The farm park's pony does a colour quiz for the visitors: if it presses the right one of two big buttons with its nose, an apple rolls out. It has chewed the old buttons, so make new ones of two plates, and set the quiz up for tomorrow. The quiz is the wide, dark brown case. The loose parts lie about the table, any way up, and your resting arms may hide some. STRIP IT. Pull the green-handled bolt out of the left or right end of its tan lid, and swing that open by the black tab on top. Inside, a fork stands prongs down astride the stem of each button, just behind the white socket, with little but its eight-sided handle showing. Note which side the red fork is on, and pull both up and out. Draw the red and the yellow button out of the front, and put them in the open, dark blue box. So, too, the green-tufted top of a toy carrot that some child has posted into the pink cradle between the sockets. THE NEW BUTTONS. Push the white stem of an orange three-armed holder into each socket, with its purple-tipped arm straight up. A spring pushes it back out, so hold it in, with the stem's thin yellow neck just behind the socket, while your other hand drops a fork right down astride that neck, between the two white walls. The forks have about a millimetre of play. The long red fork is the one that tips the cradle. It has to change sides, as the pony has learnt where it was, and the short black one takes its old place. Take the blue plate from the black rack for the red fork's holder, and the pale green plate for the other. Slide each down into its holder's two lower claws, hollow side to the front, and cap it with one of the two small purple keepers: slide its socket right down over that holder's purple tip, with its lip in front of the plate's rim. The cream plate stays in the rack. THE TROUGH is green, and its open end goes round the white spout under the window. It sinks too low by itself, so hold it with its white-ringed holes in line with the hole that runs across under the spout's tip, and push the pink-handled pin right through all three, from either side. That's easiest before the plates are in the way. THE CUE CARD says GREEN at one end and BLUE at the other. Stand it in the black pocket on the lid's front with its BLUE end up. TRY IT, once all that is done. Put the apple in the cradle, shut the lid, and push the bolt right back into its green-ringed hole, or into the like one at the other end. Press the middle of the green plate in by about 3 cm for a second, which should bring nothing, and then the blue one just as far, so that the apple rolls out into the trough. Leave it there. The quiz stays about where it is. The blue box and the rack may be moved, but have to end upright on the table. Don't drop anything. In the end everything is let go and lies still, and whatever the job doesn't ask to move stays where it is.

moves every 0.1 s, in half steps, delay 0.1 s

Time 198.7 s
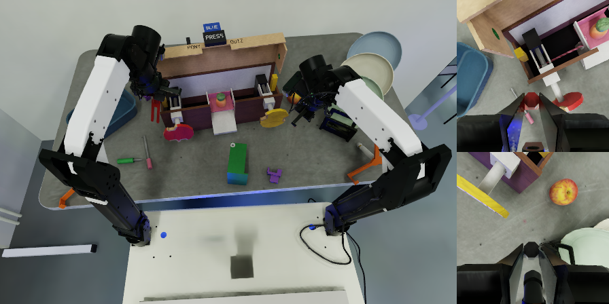C562 R563667374509592539564465569017 L447648373496595532594514469018

R532528459486484479490 L496518459478522506490
R538534454484482475490 L495524451477524507490
R532528462486486479490 L497520458481520505490
R535526461484484478490 L498524453481520505490
R543532457484480475490 L497532445478524509490
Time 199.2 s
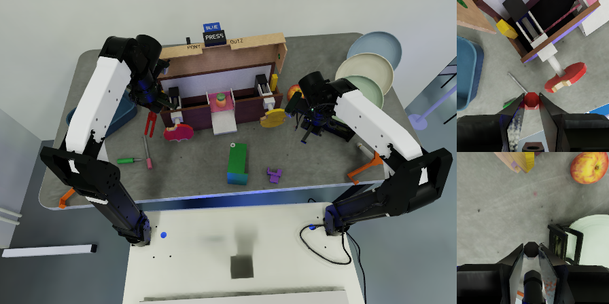C562 R570674365520593530549464579017 L445654365494598517588513454018

R535526464486486479490 L497524455482520507490
R536524467483484479490 L498526453481522508490
R542532462481480475490 L495536444479524514490
R534524468485486481490 L497526458484518511490
R533522473485484481490 L494524458485518513490
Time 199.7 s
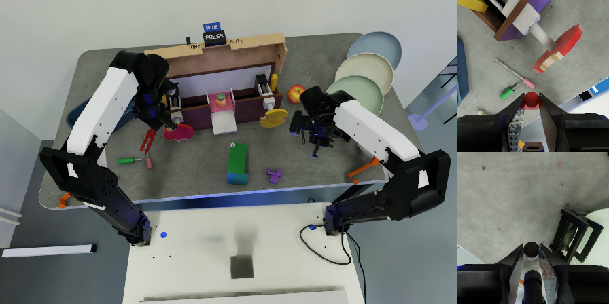C562 R578682357532592522531468589017 L444663353487599502578511439018

R540528470481482475490 L493532450481522518490
R548536464476478469490 L496544436475528523490
R546532470474478468490 L493544437476528525490
R542528474476478469490 L493544437477526523490
R540526478477480470490 L493546440479526521490
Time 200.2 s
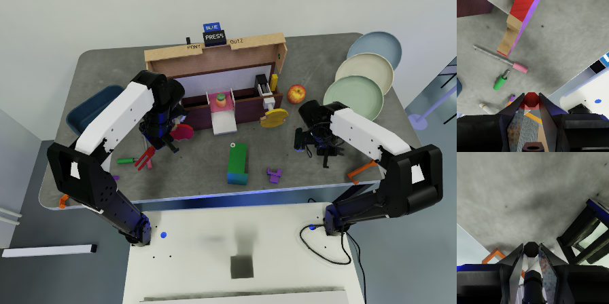C562 R587690351549586514511478597017 L442673340470595489563511423018

R528514483484486478490 L496530459486518515490
R524512485483488479490 L496532462487516513490
R527514485483486477490 L497540455486518515490
R525514484481486478490 L498540453485518513490
R521512486485488481490 L496544459482518514490
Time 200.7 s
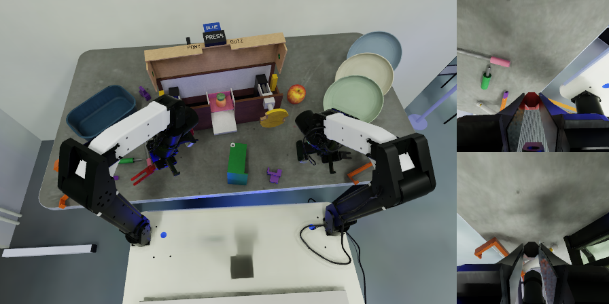C562 R594695349561578510498489599017 L442684330456588483549508413018

R517514488486488482490 L492552461479518517490
R514512488488490486490 L493546467482516514490
R510512490490494490490 L494546478486514512490
R509512492493496492490 L494546485486512512490
R507512490493496492490 L494544488484512511490
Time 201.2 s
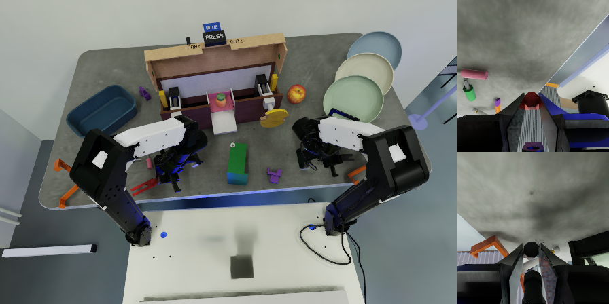C562 R596700348567574509491496600017 L440696324445580478538501408018

R506504492495496494490 L496524492490508507490
R503504492 L498518493495506504490
R503504492 L498518493
R503506492 L495518494
R503504492 L496514495
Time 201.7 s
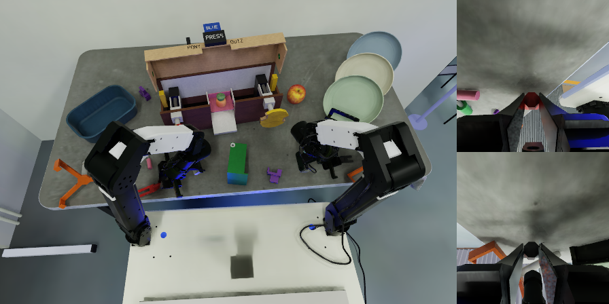C562 R596702348568572510490497599017 L440703323442579478535499406018

R503502492 L496510495
R503500492 L496508495
R503504492 L499506494
R504508491 L502502497
R504508491 L502500497497498498518
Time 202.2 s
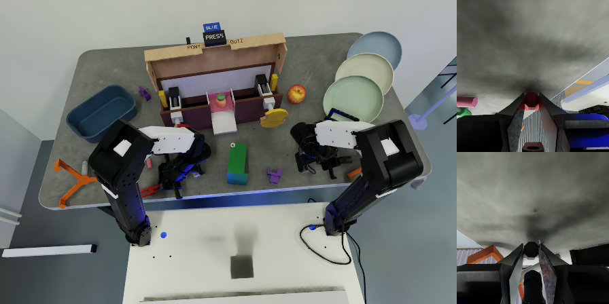C562 R596704348568572510490497599017 L439705323440577478534499406018

R503504492 L504500495497498498518
R505500494 L504500495497498498515
R503496492 L504500491
R503496492496500499517 L504500491
R502498491496500499517 L503500492
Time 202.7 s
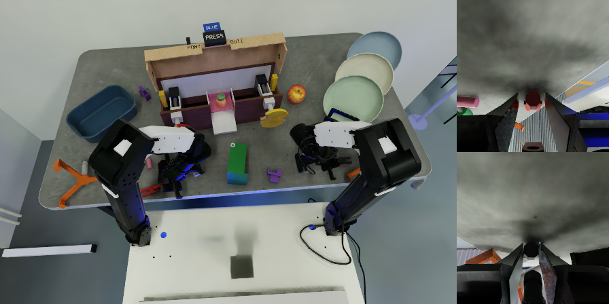C562 R596705348569572510489496599019 L439705323441578478534499406034

R502498491496500499514 L501500496
R502498491
R502498494
hold
hold
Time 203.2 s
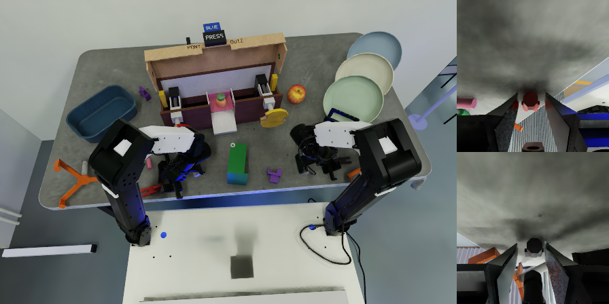C562 R596704347569572509489498599032 L439705323441578477535498406034

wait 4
R482456497 L516454505
R465414496 L531410509503500500500
R474432495 L544410518514496501500
R496474489 L545434520523490503500
R503498492 L543458520525488504500
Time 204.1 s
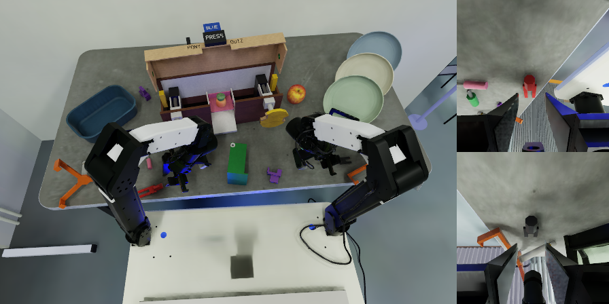C562 R592694347569572509489499599032 L449692326445581480537502407034

L546462522526488502507
L552462527530486500507
L549466528530488500500
L548466532530486497500
L550464536531486496500
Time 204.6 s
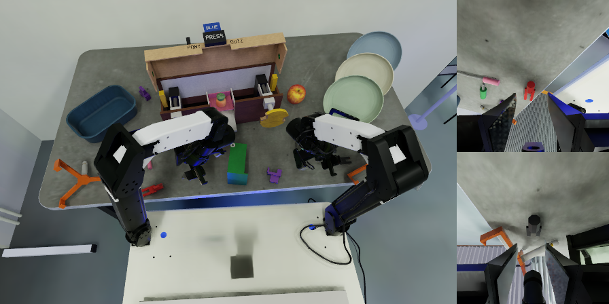C562 R592694347569572509489498599032 L462686331449586490546518413040

L543468533530488497500
L542470537530490493508
L546468545535488487508
L531476539529492492505
L527478543530492487500
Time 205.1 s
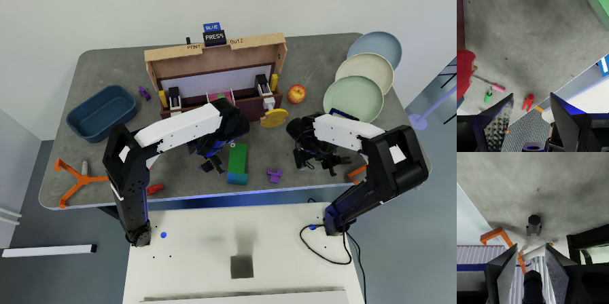C562 R592694347569572509489498599032 L474680338459591503557528423048

L529472555532492482500
L532464573538490474508
L529460580537488471508
L524460584535486471508
L523460585532486472505
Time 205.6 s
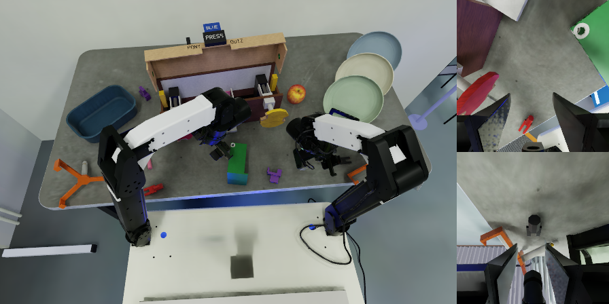C562 R592694347569572509489498599032 L481675351477595519569530434056

L516468565523490480500
L516470565520490480500
L518468572520488477500
L517470571520488477500
L515472572520488477500
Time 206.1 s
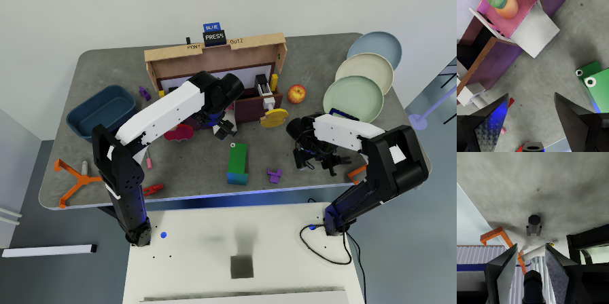C562 R592694347569572509489498599032 L485669365492595529580523444059

L515472579518486476500
L511474574519486479500
L511480574517486478500
L513484575518486476500
L510486573517486478500
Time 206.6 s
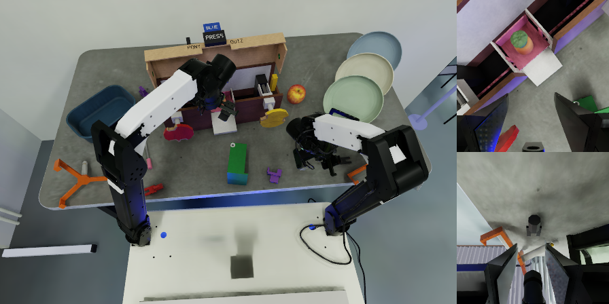C562 R592694347569572509489498599032 L489666380507593537588512453059

L509496560513486483500
L508502552511488486500
L506506545510490487500
L504502538510492490500
L503502532509492492500
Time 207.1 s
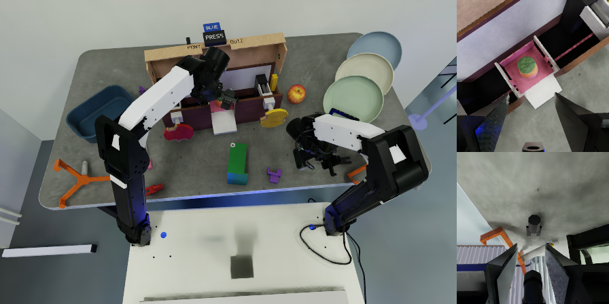C562 R592694347569572509489498599032 L491668389516590541591503459059

L503502530508492493500
L500502530506492495500
L501500528508492496500
L501500528508492496500
L501496526508492496500
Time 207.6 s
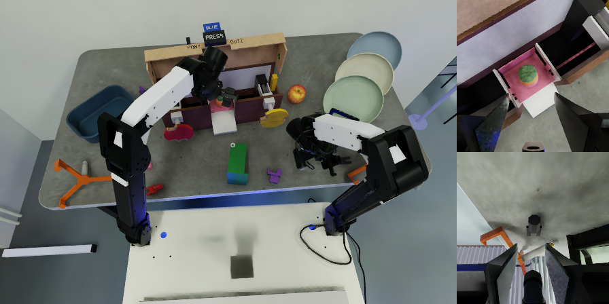C562 R592694347569572509489498599032 L492670392519588543592499461059

L497496520507494498500
L495494516506496499500
L496494515506496502500
L496494515506496502500
L497494513506496502500
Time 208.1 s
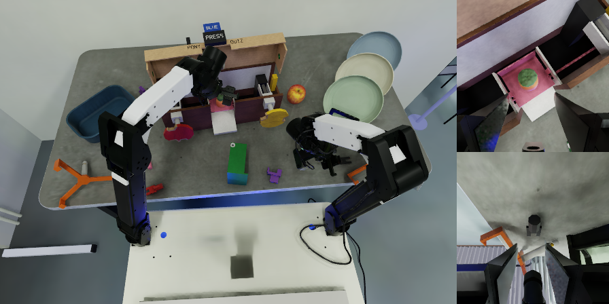C562 R592694347569572509489498599032 L492670394520588543593498462059

L497494510506496502500
L497494508
L499496504
hold
hold
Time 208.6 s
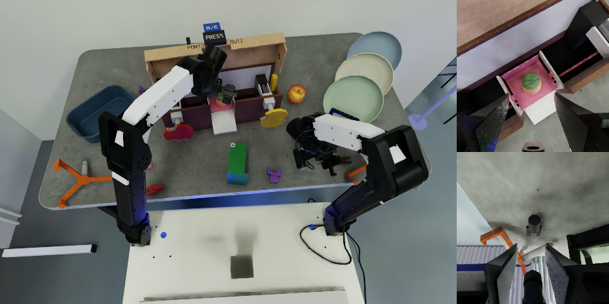C562 R592694347569572509489498599032 L492669395518587546593500464059

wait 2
L503518510500500500493
L507532518500498500493
L507538520500498500495
L501524511
L500518510
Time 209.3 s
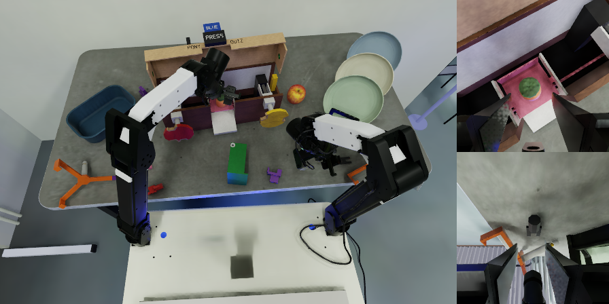C562 R592694347569572509489498599032 L493675398518587546593500464053

L500518510
L500522510
L498520509
L498516509
L498516509
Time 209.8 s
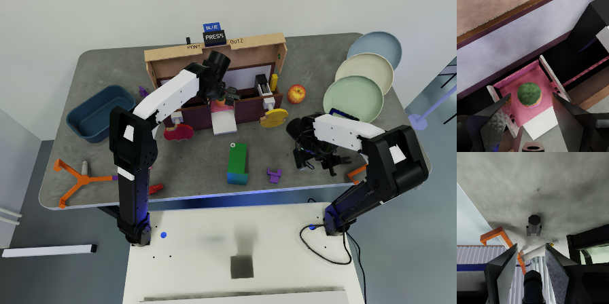C562 R592694347569572509489498599032 L494678400518587546593500464053

L500516507
L498514506
L498508503
L497506500
L497504500498500499460
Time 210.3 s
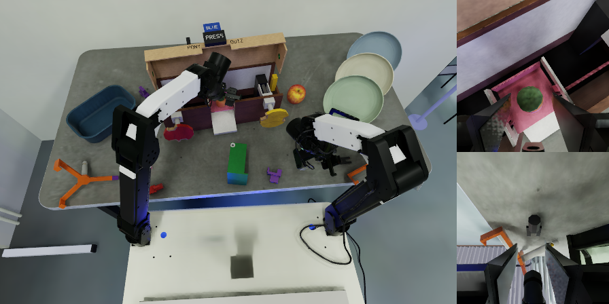C562 R592694347569572509489498599032 L494680401518587547594499465053

L497504500498500499460
L498504499498500499461
L500504497497502500472
L500504497497502500472
L498504499498502499473
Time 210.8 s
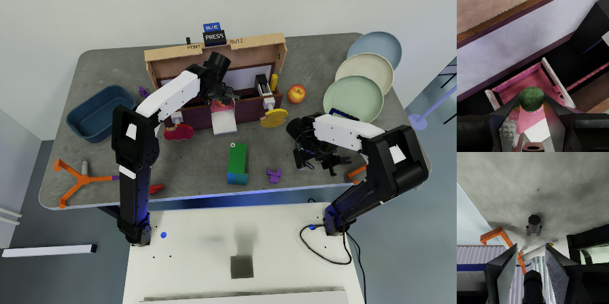C562 R592694347569572509489498599032 L494680402518587547594499465028

L500504497
L500504497
L498504496
L498502496
L498502496
L498502496
L500502497
hold
L498462496
L498422496
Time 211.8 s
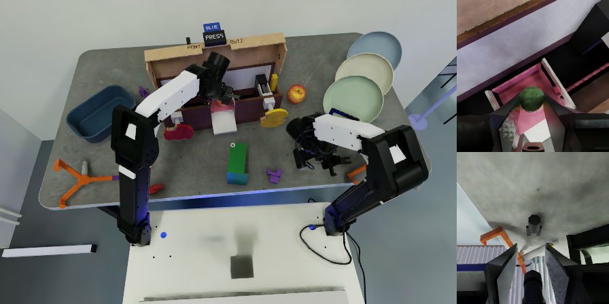C562 R592694347569572509489498599032 L494679400519588544593498465028

L488388496506492499490
L474380491510484500490
L455380480512478501490
L449374478517474501490
L440376479518472499490
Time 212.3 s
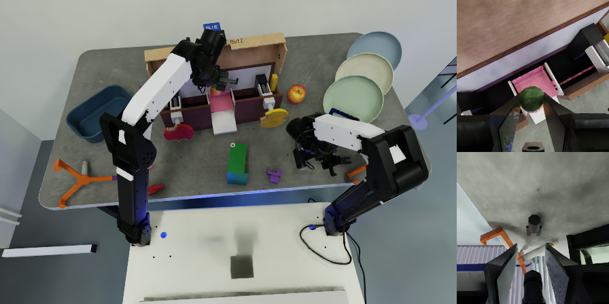C562 R592694347569572509489498599032 L488654397514586550596500473028

L435380480520470500490
L425388480520470500490
L417390480520468500490
L405398483521466499490
L399406483518464499490
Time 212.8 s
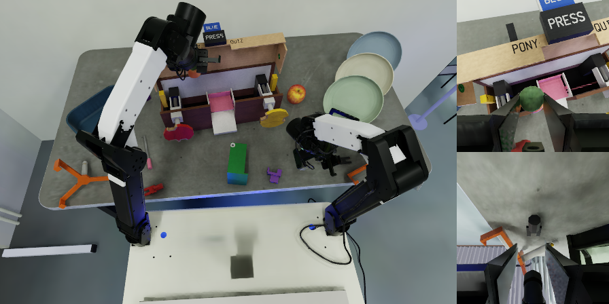C562 R592694347569572509489498599032 L471630392502579561600502495028

L405430493516466499490
L413452499513468500490
L419466504512470501490
L444468505512478501490
L443476509510478500490
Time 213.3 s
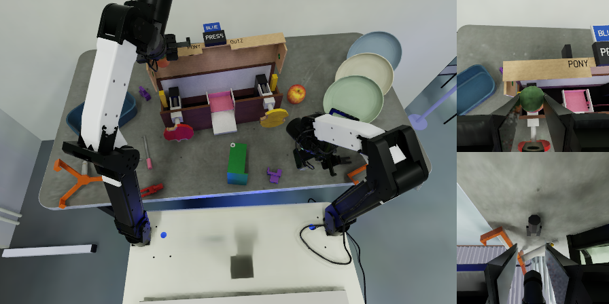C562 R592694347569572509489498599032 L452620390487575564599502517028

L431484515508474499490
L417488520508470499490
L438488515509478502490
L445496519507480500490
L436502524506476499490
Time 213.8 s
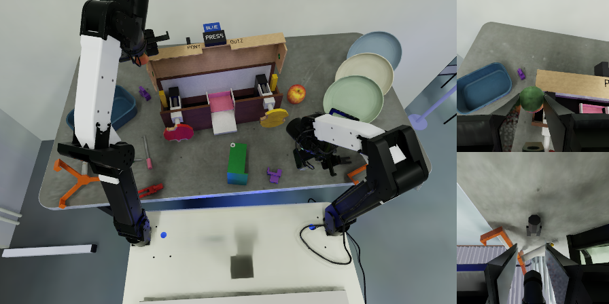C562 R592694347569572509489498599032 L438621393478576562595502532028

L425506528507472498490
L446504521506478499490
L452508524506480499490
L444516527504478498490
L433524532504474498490
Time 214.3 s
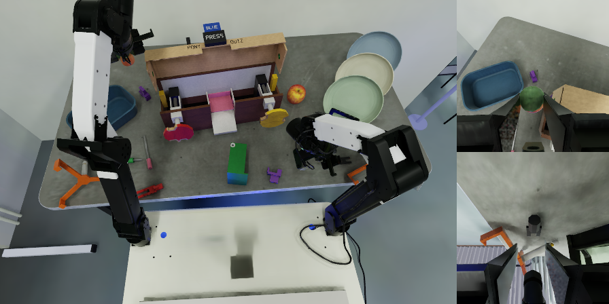C562 R592694347569572509489498599032 L424626397469578555588501548028

L451514525504480498490
L458516526505480496490
L449524527505478496490
L441534531502474497490
L458522526504482498490
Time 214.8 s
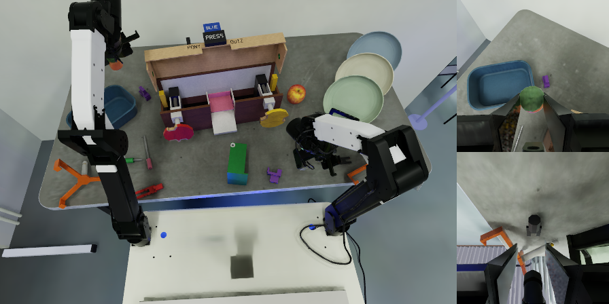C562 R592694347569572509489498599032 L411635402463580547578500562028

L460526522504482498490
L452528524504480498490
L444540530504476495490
L459528524504482498490
L463526522506482499490
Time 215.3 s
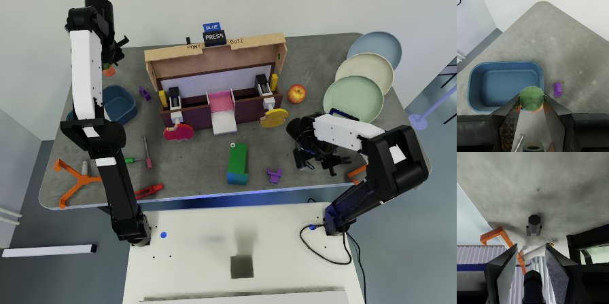C562 R592694347569572509489498599032 L401646405460584537569501573028

L456530522506480499490
L443546525504476498490
L455534519503482500490
L458530516504482501490
L457536517506482502490
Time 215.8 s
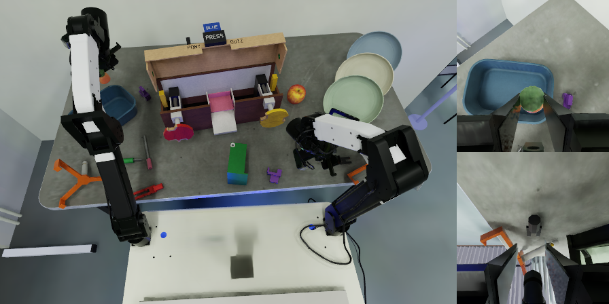C562 R592694347569572509489498599032 L393656408458585531559500581028

L444546517506476502490
L455532516506482502490
L454532510505480504490
L454538510505480504490
L446554509503476502490
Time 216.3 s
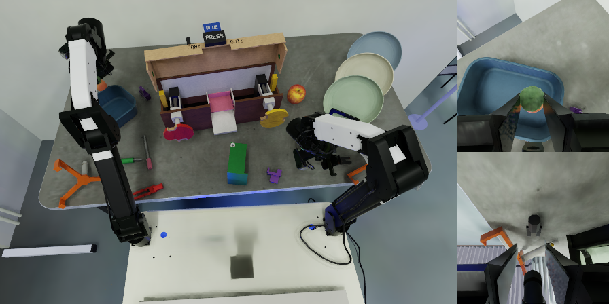C562 R592694347569572509489498599032 L384668409457587524547499588028

L457536507504480505490
L461536505504480505490
L462544504505478504490
L454560500503472502490
L463540502502480504490
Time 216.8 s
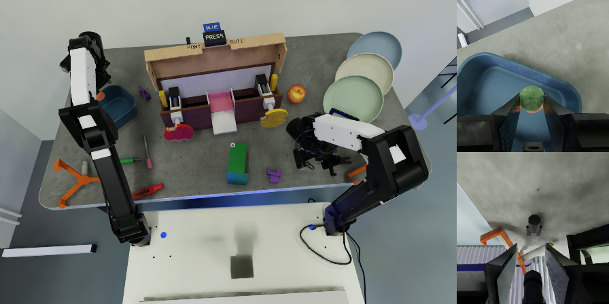C562 R592694347569572509489498599032 L376681408456588515533500594028

L475534503505488506490
L487534507505494506490
L489532511507494508490
L487512513508496509490
L487508510507496508490
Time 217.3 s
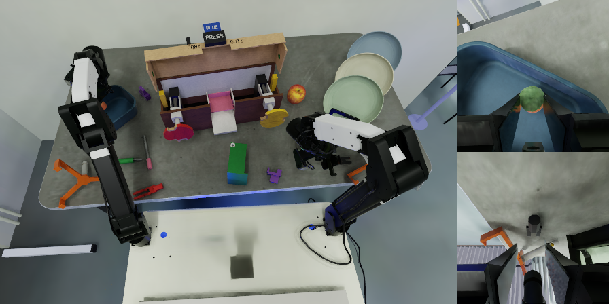C562 R592694347569572509489498599032 L374693406456589511528502596028

L489504511507498508490
L489504511507498508490
L488504509507498508490
L488500509507498508490
L489498511507498508490
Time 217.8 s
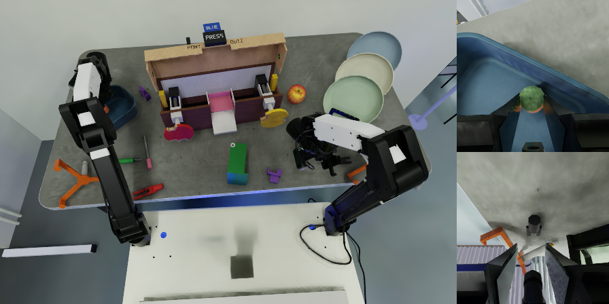C562 R592694347569572509489498599032 L374698407456589512528501596028

L489498511507498508490
L488500509505498506490
L488496509504498508490
L491494508504498505490
L491494506504498505490
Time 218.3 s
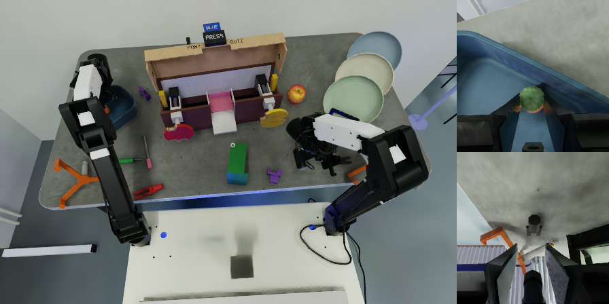C562 R592694347569572509489498599032 L373699407455588513528500596028

L491494506504498505518
L492496507504498505518
L492496507504498505515
L491494506504498505500
L495496504
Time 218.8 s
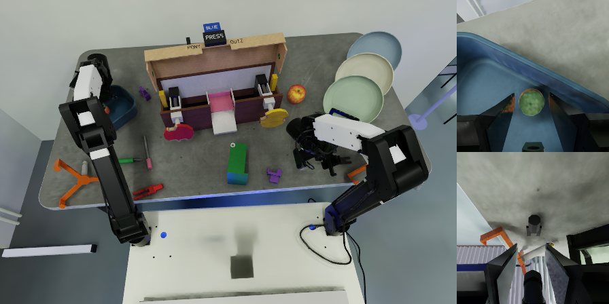C562 R592694347569572509489498599032 L372698408453587514527499596044

L497498500
hold
hold
L499496502
hold
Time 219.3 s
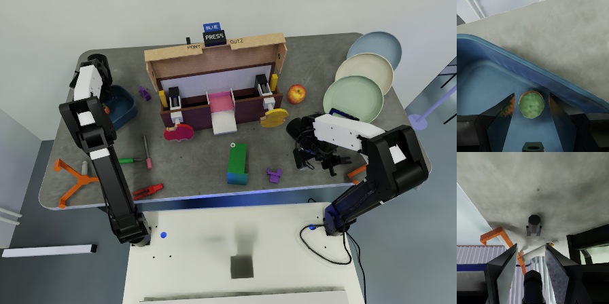C562 R592694347569572509489498599032 L372699408453587514527499596044

hold
L524456495497502500500
L547416491496504499500
L563392487487518500500
L564394486479528501500
L561408473473536502506
L560420465473540502506
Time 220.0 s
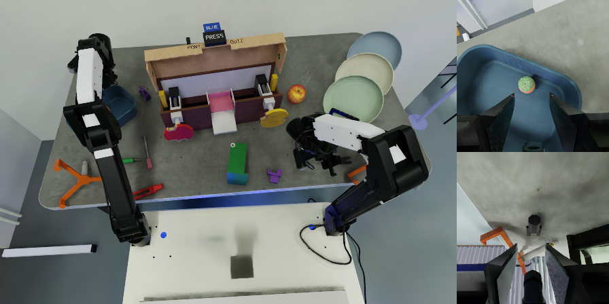C562 R592694347569572509489498599032 L384675407453587515540506592047

L556426463477544500506
L550420465483546499500
L544424466487546497500
L541432463488546493500
L544440463490548493505
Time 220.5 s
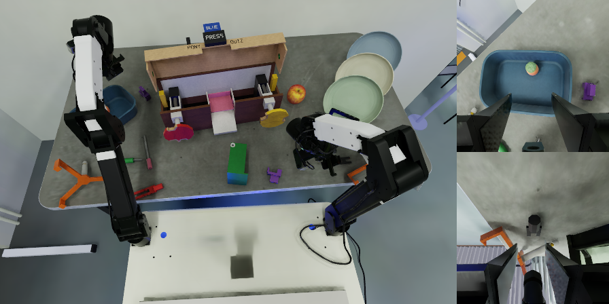C562 R592694347569572509489498599032 L394657399458589518567516573052

L546444460492548491505
L557454458494546491506
L564468456493542490500
L557476465494534491500
L560488468494528491500
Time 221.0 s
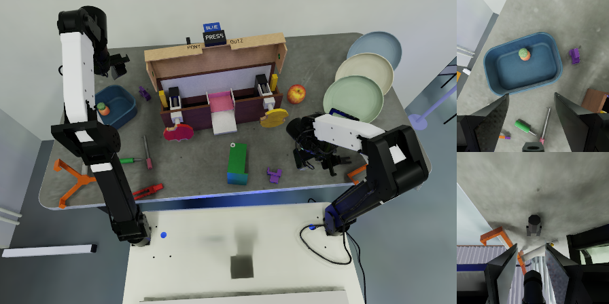C562 R592694347569572509489498599032 L406646389470592526586515548059

L568498461493524490500
L578500461494524488500
L555498474497518490500
L554506479497514490500
L564514476494514491500
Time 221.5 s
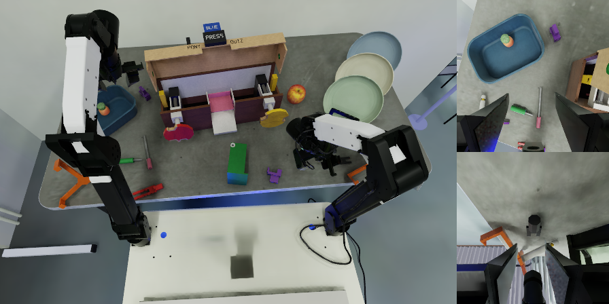C562 R592694347569572509489498599032 L418647381478594525593513535059

L579514472494516488500
L557508481496510489500
L556512483496508489500
L566520480493508490500
L581524479491510486500
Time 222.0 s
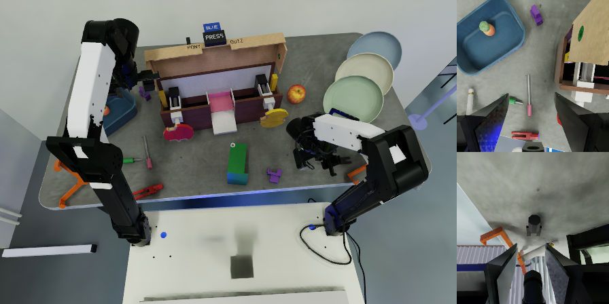C562 R592694347569572509489498599032 L433650376485597521596510524059

L557516485494506488500
L554522486493504490500
L561532486490506490500
L572536485488508486500
L554528489491504488500
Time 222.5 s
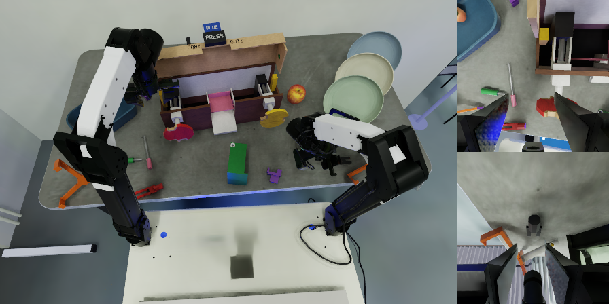C562 R592694347569572509489498599032 L447656373492599515598505519059

L542528492490502490500
L535530494492502491500
L532532494490502490500
L528526493492502491500
L524520495493502492500
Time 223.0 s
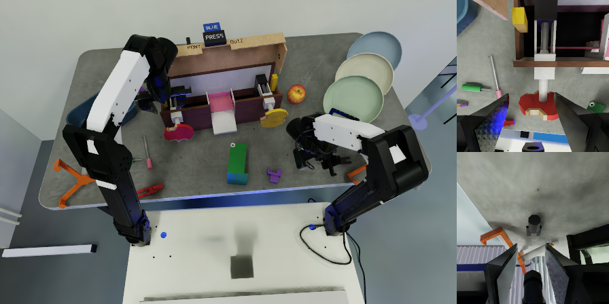C562 R592694347569572509489498599032 L453663372497600509598502517059

L522516494495502494500
L519514495496502492500
L519514495495502494500
L518512496495502494500
L519514495495502494500
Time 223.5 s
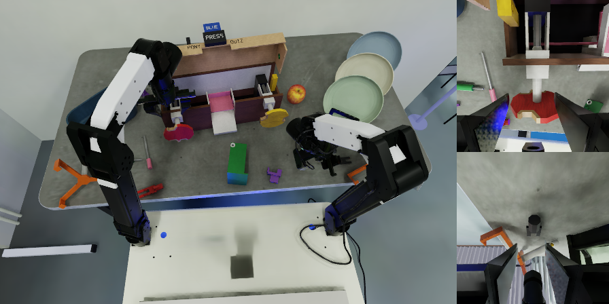C562 R592694347569572509489498599032 L456666371499600506599500516059

L514510495496500495500
L511504496
L508502496
L508502496
L508502496
